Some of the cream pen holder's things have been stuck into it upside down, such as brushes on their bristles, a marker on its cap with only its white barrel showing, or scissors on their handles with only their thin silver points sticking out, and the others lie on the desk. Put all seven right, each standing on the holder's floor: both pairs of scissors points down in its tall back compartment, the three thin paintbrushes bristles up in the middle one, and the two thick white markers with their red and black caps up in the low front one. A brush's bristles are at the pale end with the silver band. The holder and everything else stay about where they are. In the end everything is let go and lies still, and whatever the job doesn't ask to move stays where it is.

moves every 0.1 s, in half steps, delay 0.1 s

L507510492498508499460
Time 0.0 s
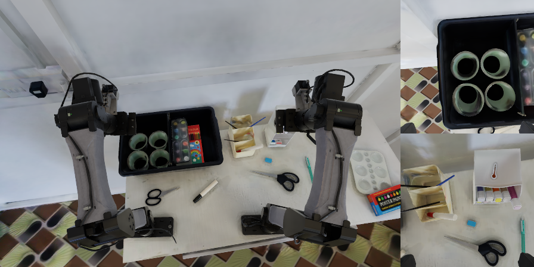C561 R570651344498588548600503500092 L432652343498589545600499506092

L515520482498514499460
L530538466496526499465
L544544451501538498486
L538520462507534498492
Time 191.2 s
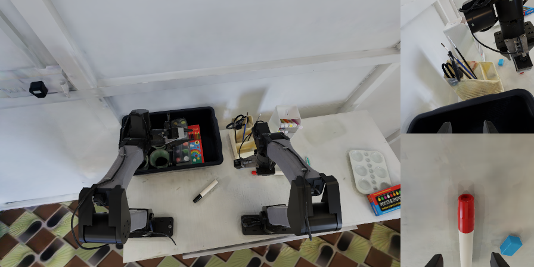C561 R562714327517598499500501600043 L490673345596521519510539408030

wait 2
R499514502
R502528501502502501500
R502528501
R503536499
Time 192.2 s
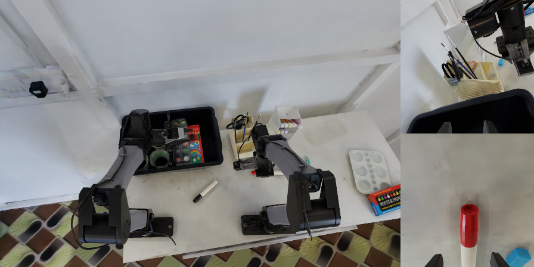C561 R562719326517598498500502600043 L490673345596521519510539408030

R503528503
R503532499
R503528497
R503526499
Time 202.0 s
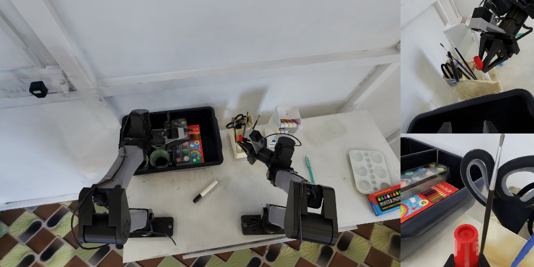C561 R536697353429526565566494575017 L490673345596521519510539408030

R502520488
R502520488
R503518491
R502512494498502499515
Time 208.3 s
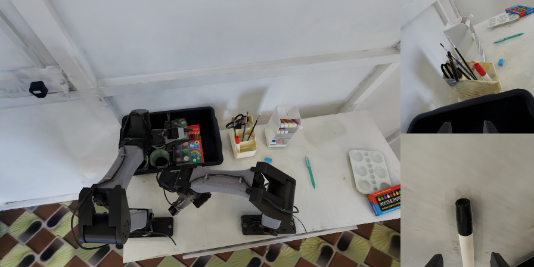C561 R496714302514598511436500577043 L490673345596521519510539408030

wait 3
R497514497499498502500
R495528496499494502500
R495528496
R496536494
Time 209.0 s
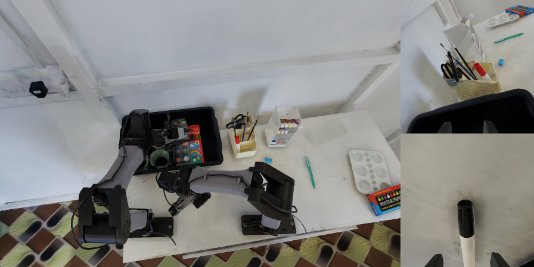C561 R496715302514598511436501577043 L490673345596521519510539408030

R497536495
R497538495499494502500
R497532497
R498530499
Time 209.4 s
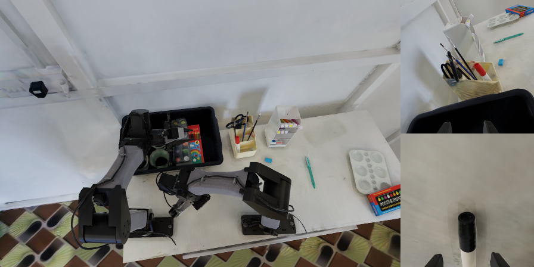C561 R495719301515598511435501576043 L490673345596521519510539408030

R498530499
R501532498
R501528498
R501524498
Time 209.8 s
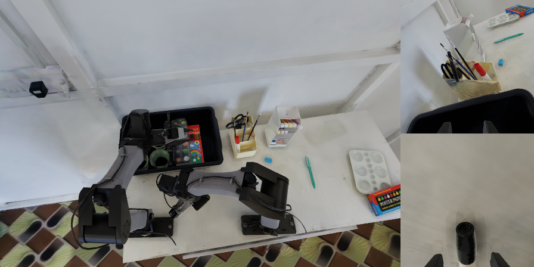C561 R495721301515598511435501576043 L490673345596521519510539408030

R500522500
R501522498
R503520499
R503516499
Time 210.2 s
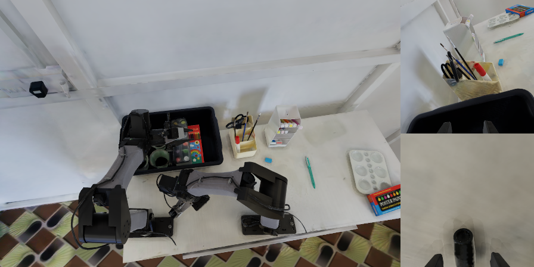C561 R495723301514598511435501576043 L490673345596521519510539408030

R504514499
R505514497
R505514497
R503510499
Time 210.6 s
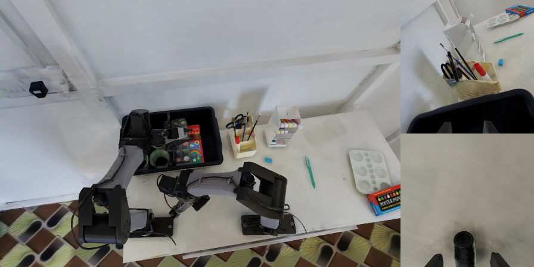C561 R495723301514598511435501576043 L490673345596521519510539408030

R498506499
R496502501
hold
hold
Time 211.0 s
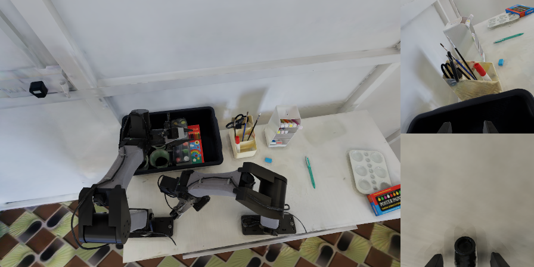C561 R495724301513598511433500575043 L490673345596521519510539408030

R503500499500500500460
R503500499500500500460
R503500499500500500477
R500500500500500500483
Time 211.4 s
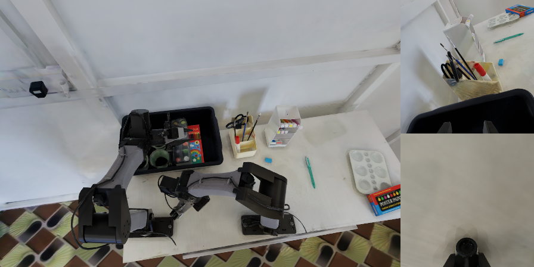C561 R495725301513598511433500574018 L490673345596521519510539408030

R500500500500500500483
R500500500500500500483
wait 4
R500488500
R500476500
R506442508498508506490
R511408516496514511490
R518390529496524524490
R521386539495534534490
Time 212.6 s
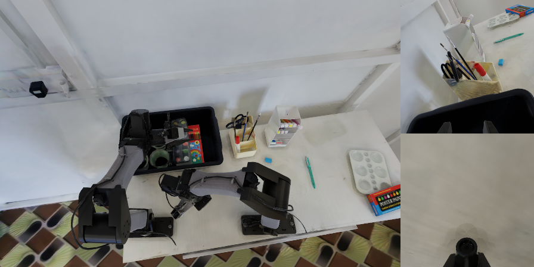C561 R497720302512599511435500576018 L490673345596521519510539408030

R532404538492538535490
R538422532490540535490
R543438523489540534490
R544444519488540536490
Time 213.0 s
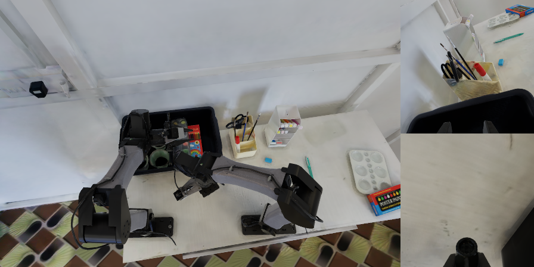C561 R501706310495599510451489586018 L490673345596521519510539408030

R540444520491538539490
R537442521492538542490
R535442520496538543490
R531440521497538546490
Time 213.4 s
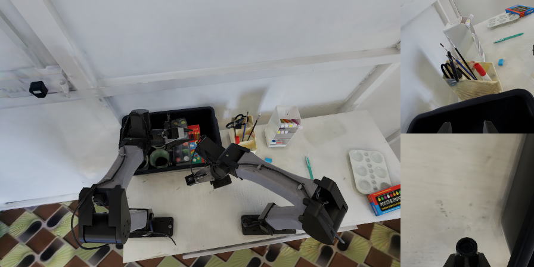C561 R509699315481598510472484595018 L490673345596521519510539408030

R528440522499536546490
R526440523500536549490
R523442525502536549490
R519442525504534550490
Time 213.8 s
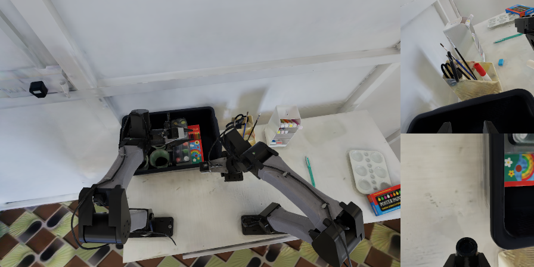C561 R518693319466593516495481598018 L490673345596521519510539408030

R511442531508532551490
R506442538512532553490
R504444544516532554490
R504442550518532554490
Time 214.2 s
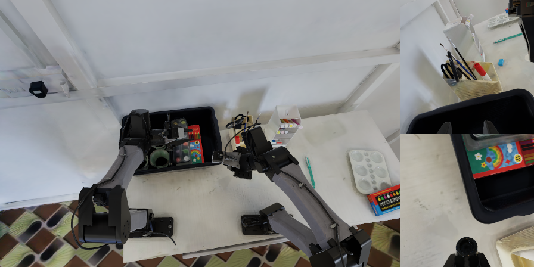C561 R524688323454585525517481597018 L490673345596521519510539408030

R505442554521530556490
R506440559525528557490
R509440562528528556490
R512436563530526556490
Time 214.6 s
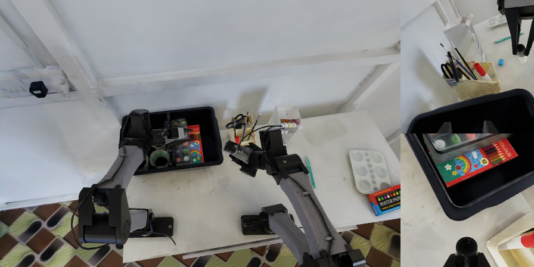C561 R528687329444573539540482590018 L490673345596521519510539408030

R516432566532526555490
R522430566532524555490
R526426566532524555490
R533424566535524554490
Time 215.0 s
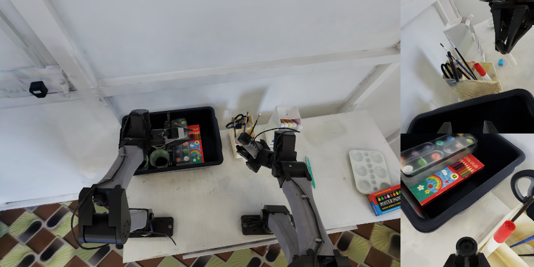C561 R534685338439558554559488580018 L490673345596521519510539408030

R538422561533522553490
R540424556531520551490
R530428544527512539490
R524434535525506534490
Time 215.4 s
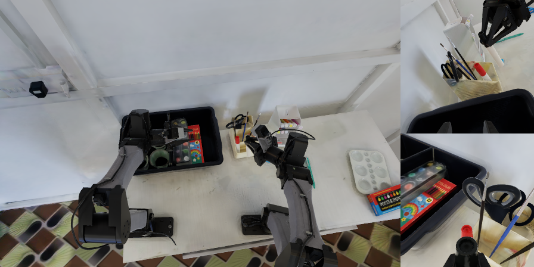C561 R542682346439539568574498567018 L490673345596521519510539408030

R522436529521504530490
R525444525520506528490
R521448520518504523490
R517450518517502518490
